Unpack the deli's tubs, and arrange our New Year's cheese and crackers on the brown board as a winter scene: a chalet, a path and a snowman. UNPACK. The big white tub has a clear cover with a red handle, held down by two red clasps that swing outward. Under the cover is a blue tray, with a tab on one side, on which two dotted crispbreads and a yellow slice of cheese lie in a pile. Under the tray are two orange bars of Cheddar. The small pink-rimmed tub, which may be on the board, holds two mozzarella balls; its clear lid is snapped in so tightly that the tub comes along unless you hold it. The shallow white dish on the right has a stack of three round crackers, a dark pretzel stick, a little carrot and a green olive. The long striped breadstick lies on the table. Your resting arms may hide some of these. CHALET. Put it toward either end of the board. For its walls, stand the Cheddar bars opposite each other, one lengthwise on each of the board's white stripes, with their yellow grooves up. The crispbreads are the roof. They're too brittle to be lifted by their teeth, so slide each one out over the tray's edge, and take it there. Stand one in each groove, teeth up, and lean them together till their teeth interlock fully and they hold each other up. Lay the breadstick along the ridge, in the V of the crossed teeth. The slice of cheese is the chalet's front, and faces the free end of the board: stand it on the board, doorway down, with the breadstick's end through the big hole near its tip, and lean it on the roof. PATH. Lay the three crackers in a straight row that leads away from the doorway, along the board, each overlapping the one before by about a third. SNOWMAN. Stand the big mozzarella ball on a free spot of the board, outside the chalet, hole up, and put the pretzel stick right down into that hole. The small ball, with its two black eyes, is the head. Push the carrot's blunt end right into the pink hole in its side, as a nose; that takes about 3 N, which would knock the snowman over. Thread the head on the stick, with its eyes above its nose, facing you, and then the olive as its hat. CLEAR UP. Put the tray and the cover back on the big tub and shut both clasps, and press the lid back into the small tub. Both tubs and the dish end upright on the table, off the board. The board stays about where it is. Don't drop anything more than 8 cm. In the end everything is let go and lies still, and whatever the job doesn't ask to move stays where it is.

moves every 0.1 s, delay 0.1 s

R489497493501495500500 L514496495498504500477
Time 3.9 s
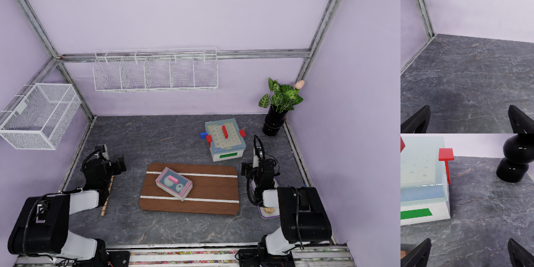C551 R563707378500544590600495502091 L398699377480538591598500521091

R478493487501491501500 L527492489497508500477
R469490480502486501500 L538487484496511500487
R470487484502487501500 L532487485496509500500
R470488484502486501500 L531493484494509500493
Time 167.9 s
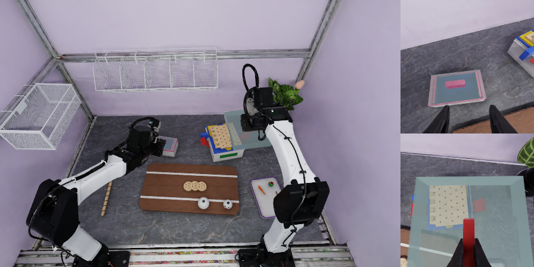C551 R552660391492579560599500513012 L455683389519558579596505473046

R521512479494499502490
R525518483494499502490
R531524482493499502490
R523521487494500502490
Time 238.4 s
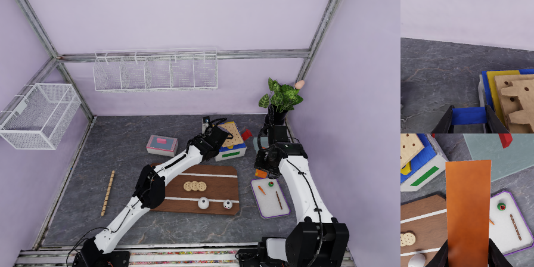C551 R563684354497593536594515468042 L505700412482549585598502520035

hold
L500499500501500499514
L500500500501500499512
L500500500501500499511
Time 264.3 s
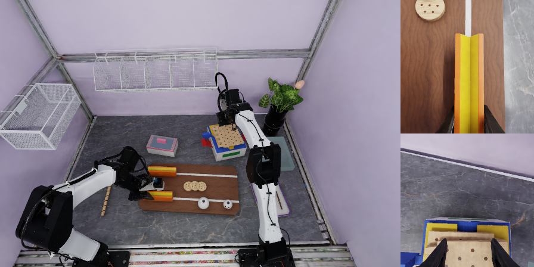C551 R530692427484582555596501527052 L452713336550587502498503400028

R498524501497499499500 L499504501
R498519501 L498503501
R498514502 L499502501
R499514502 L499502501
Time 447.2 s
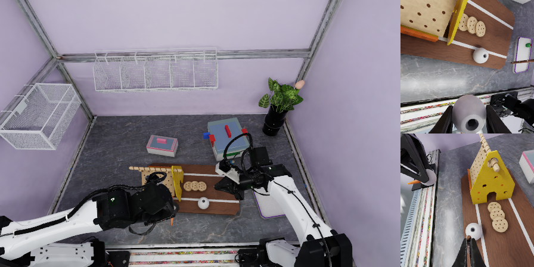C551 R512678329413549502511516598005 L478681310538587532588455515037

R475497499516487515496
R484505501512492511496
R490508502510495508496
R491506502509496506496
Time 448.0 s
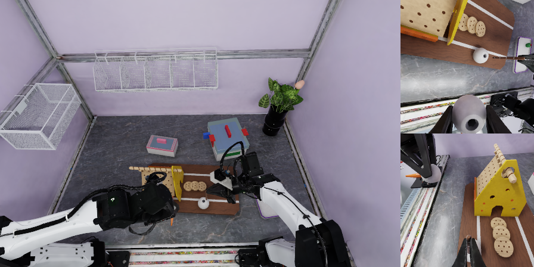C551 R506685328408539497499505600005 L478681310538587532588455515037

R494500498504497504496
R495500498504497504496
R495500498504498504496
R495498499504498504496
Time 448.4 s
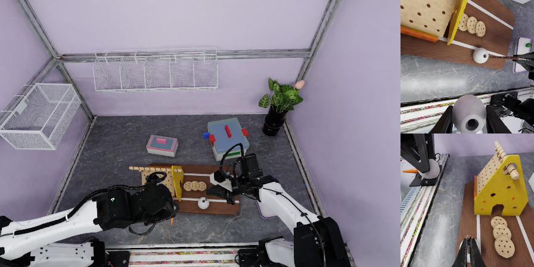C551 R506688328408539497499504600005 L478681310538587532588455515037

R495495499504498504496
R495492500504498504496
R495491499503497504496
R495492498503497504496
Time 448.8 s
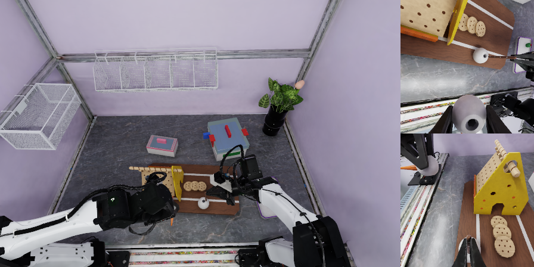C551 R506689328408539498499503600005 L478681310538587532588455515037

R495492498503497504496
R496492499503498503496
R497494499502499502496
R499496499
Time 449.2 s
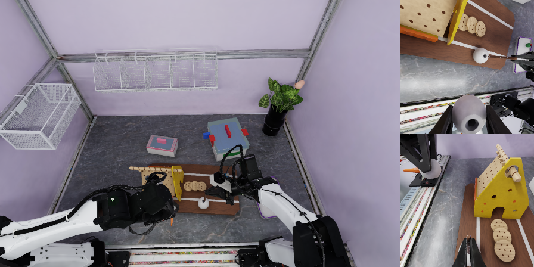C551 R505688328407537496497502600005 L478681310538587532588455515037

R499497500
R500498500
hold
hold
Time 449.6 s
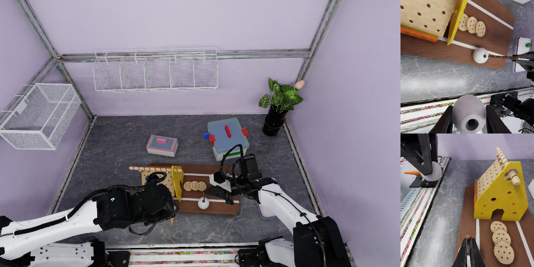C551 R504687328407536497497501600005 L478681310538587532588455515037

hold
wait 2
R500502500
R499503501500500501496
R499505502
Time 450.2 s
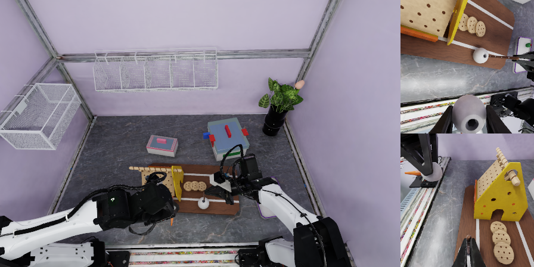C551 R504687328407536497497501600005 L478681310538587532588455515037

R498506502
R499506501
R499506500498499501496
R500505500
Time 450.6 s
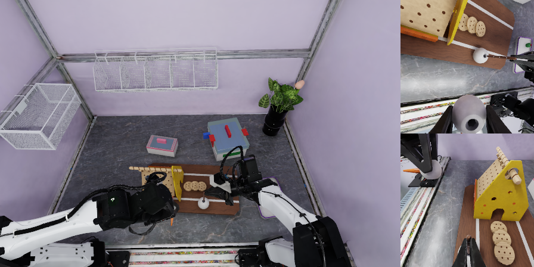C551 R504688328406535497497500600005 L478681310538587532588455515037

R500503501
R500502501
R500502501
R500502501
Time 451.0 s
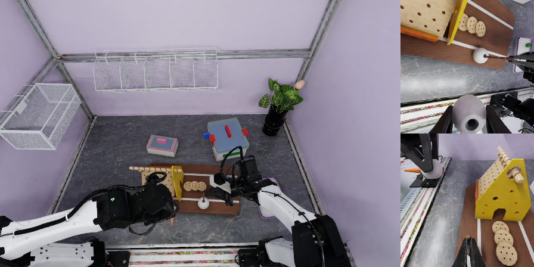C551 R504689327406534496496501600005 L478681310538587532588455515037

R500502502
hold
hold
hold
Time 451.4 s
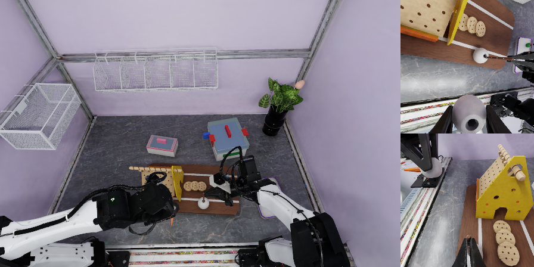C551 R504690327406534495496503600005 L478681310538587532588455515037

hold
R500500501502501499496
R500501502
hold
hold
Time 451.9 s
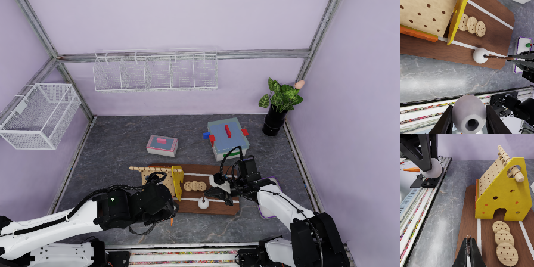C551 R504689328406534495496502600005 L478681310538587532588455515037

hold
hold
hold
hold
hold
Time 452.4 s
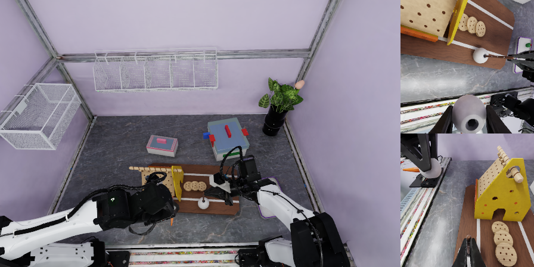C551 R504689328406534496496501600005 L478681310538587532588455515037

hold
hold
hold
hold
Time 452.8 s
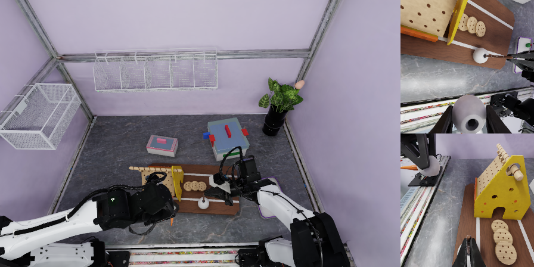C551 R504690328406535497497501600005 L478681310538587532588455515037

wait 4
R499501500
R499502500
R499503500
R499504500
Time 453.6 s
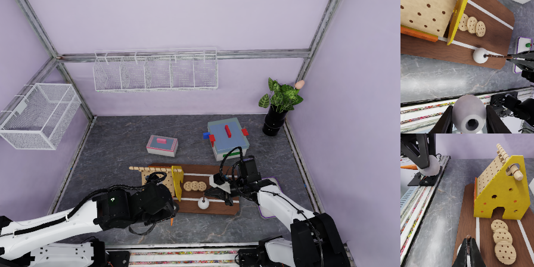C551 R504690328406535497497500600005 L478681310538587532588455515037

R499505500499500499496
R499504500
R499504500
R499503499
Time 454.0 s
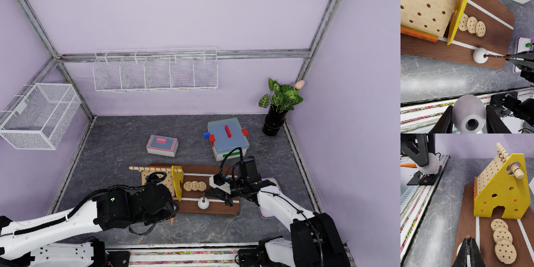C551 R504691328407535497497500600005 L478681310538587532588455515037

R499503499
R498503499
R498503500
R499503500
R499502500
hold
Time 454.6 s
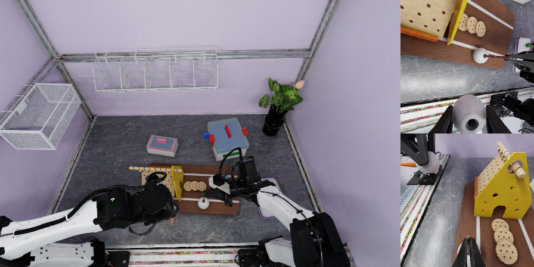C551 R504691328407536497497500600005 L478681310538587532588455515037

hold
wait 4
R500502501
R500504502501500500496
R500506502
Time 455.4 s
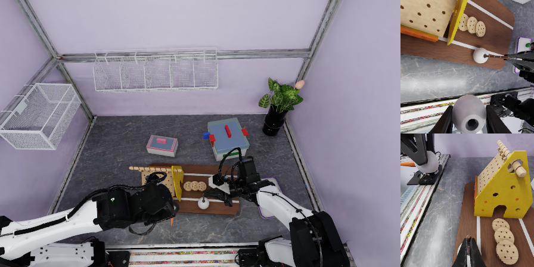C551 R504692328407536497497501600005 L478681310538587532588455515037

R500507501
R500508502
R499508502
R499505502
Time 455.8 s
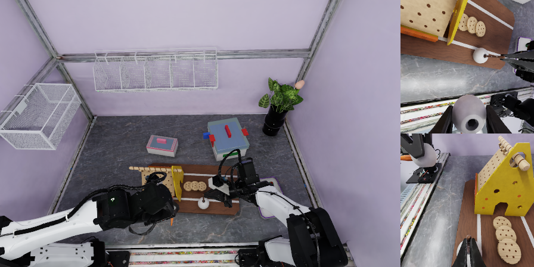C551 R504695328407536497497502600005 L478681310538587532588455515037

R499505502
R500505502503499501496
R500505501
R500503500
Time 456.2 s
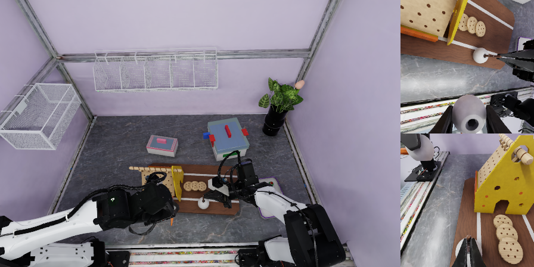C551 R503697328407536496497502600005 L478681310538587532588455515037

R500501499502500501496
hold
hold
hold
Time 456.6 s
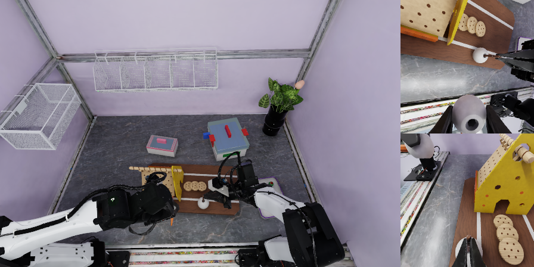C551 R503698328407536497497501600005 L478681310538587532588455515037

hold
hold
R501501499500500499524
R501501499500500499524
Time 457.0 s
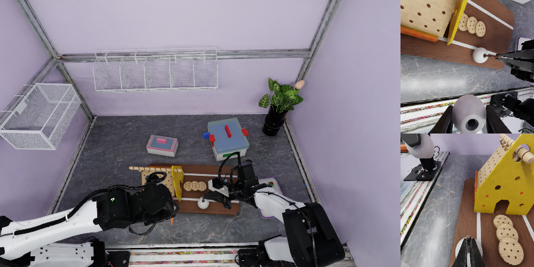C551 R503698328406535497497500600007 L478681310538587532588455515037

R501500499500500499518
hold
R500497500
R500497501
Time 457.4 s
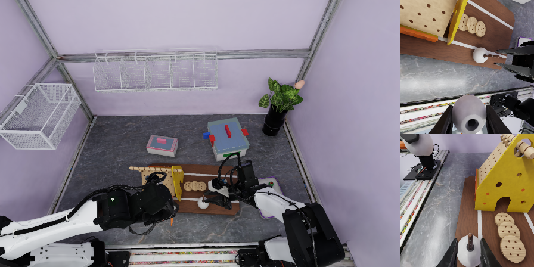C551 R504698328407537497497502600027 L478681310538587532588455515037

R500497501
R499497502
R499497502
R499497502
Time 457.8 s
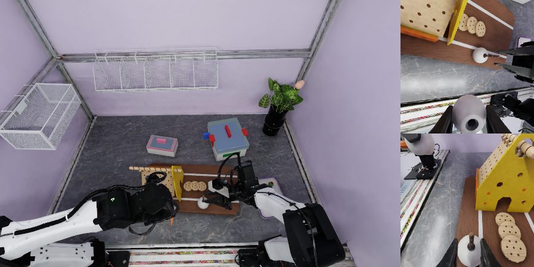C551 R504699327407537497497501600027 L478681310538587532588455515037

R509492501
R519486500
R528473500
R531464497
R530466492495498500500
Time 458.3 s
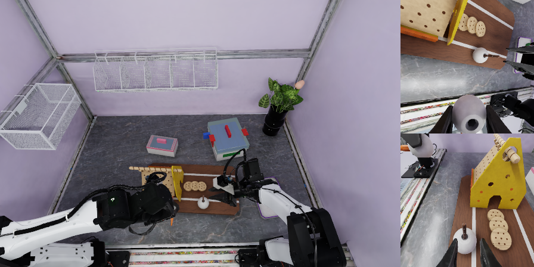C551 R510693331408538501499497600027 L478681310538587532588455515037

R529473488491499499500
R528487487485502496509
R527497490481506493509
R527506494479510489511
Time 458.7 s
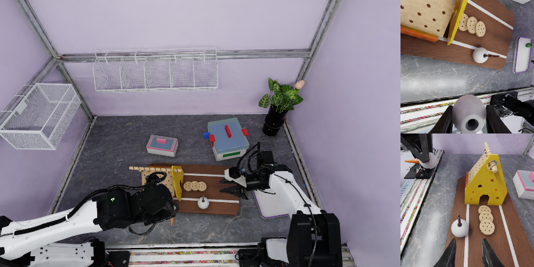C551 R519684333409541503502498600033 L478681310538587532588455515037

R527510498478512486507
R528512501478515485508
R529513504478517485500
R530513505478519485500
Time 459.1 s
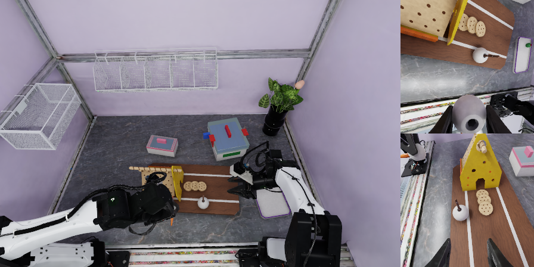C551 R527685334415553507514510598044 L478681310538587532588455515037

R530512505479520485500
R530511506480521486500
R530511506481522486500
R530510507482524487500
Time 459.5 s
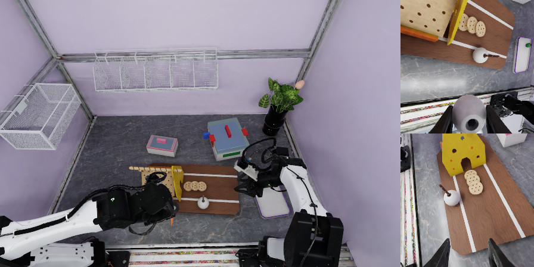C551 R536688337426566512534521592045 L478681310538587532588455515037

R530509507484525487500
R531508508485526488500
R531507509487526488500
R532507512488527488500
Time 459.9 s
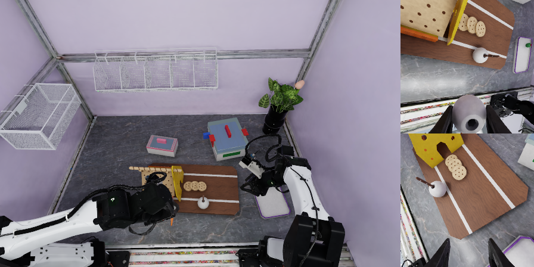C551 R544691338438577517555528578045 L478681310538587532588455515037

R532506512489527488500
R532505513491528489500
R532504513492529489500
R533504513494529489500
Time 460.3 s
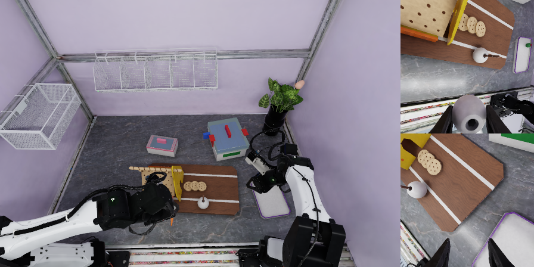C551 R552693341452585521575527561045 L478681310538587532588455515037

R533503514495530489500
R534503515496530490500
R534502515497531490500
R534502515498531490500
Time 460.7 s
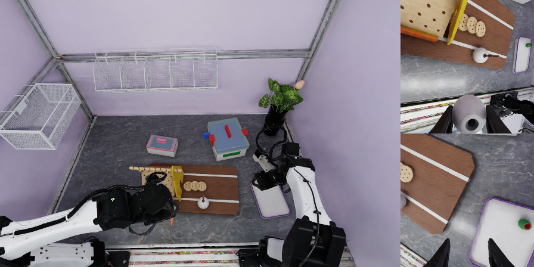C551 R559695343466590526590522539045 L478681310538587532588455515037

R534501515499531490500
R534501515500531490500
R534501515501532491500
R534501515501532491500
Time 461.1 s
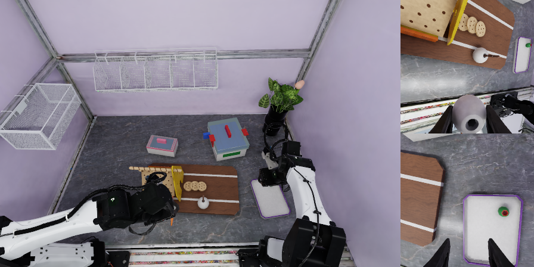C551 R567696346482594530598514513045 L478681310538587532588455515037

R534502514502532491500
R532505514502530491500
R531508513502529492500
R525519511501523494500
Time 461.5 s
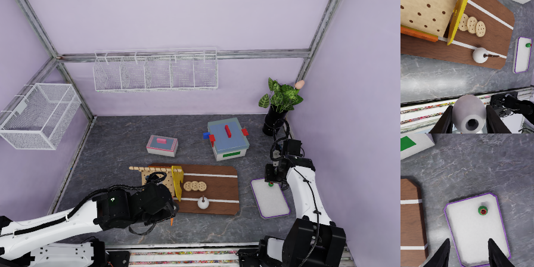C551 R575696349498594534599506487045 L478681310538587532588455515037

R519527508501517496500
R513531505500512497500
R510523505501509497500
R509517507502506497500
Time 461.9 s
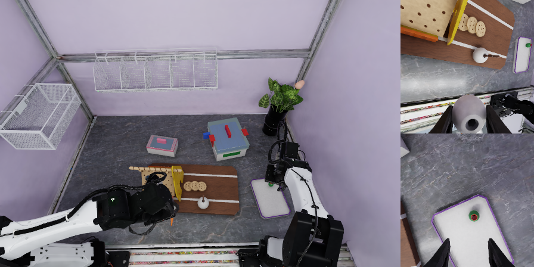C551 R579702350506594534596504473045 L478681310538587532588455515037

R508515506502505497500
R506517505501504498500
R505518503500504499500
R505517503500503499500
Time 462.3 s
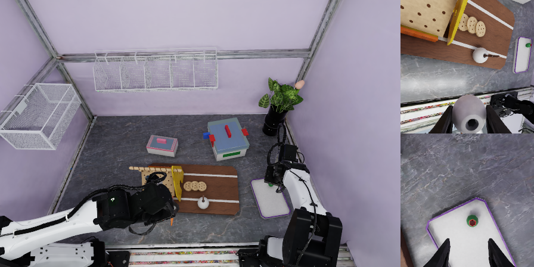C551 R580705351507593535596503471045 L478681310538587532588455515037

R505516503500503499500
R505516502500503499500
R504514502500503499500
R504511502500503499500
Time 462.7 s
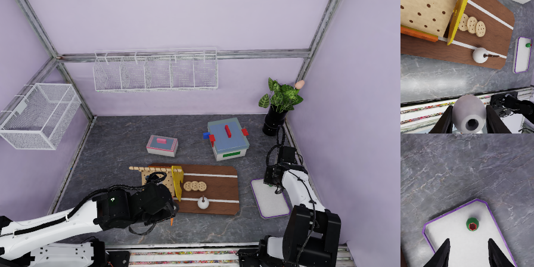C551 R580708351507593535596503471045 L478681310538587532588455515037

R504509502500503499500
R504508501500503499500
R504508500499503499500
R504508500499503499500
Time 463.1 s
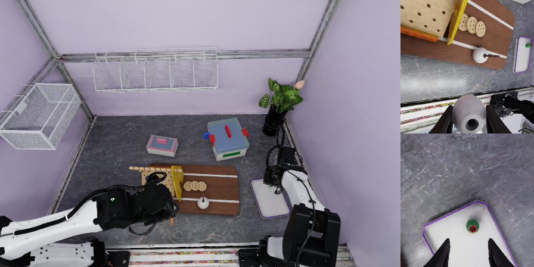C551 R580709352508593536596503471045 L478681310538587532588455515037

R504508500499503499500
R504507499499503499500
R503504500
R502501501
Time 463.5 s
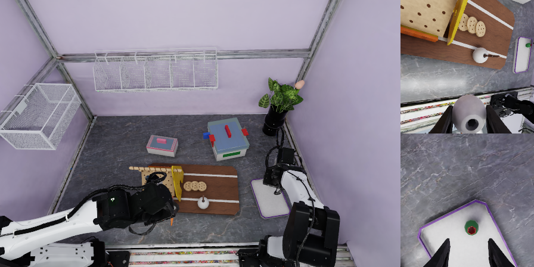C551 R580711352509593535595503470045 L478681310538587532588455515037

hold
hold
hold
hold
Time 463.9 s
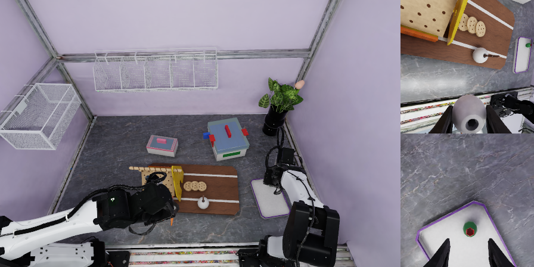C551 R581711352510593535595502468045 L478681310538587532588455515037

R500507500500500500489
R501512500500500500489
R501514499499500500493
R501512500
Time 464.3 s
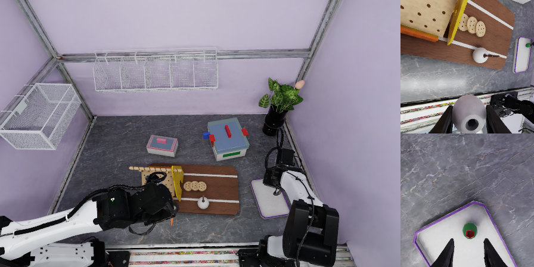C551 R581713351510593534595502468035 L478681310538587532588455515037

R501509502
R502508502
R501506502
R501506502
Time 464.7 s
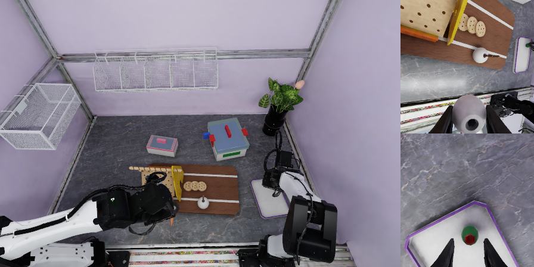C551 R581716351510594534595502468035 L478681310538587532588455515037

R501506502
R501508500
R501507500
R501504501
